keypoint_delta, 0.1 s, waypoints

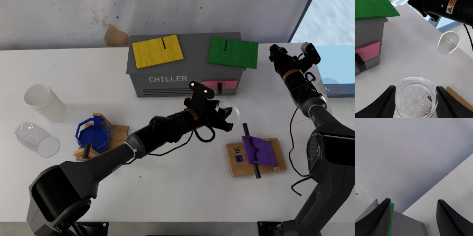R 321 667 577, -8 28 96, 65 74 -16, 46. L 106 633 344, 70 50 51, 69 -27 -68, 41. Camera 852, -4 90 44, 100 4 0

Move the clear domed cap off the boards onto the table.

R484522477483470494451483507 L499512459489503515502495500
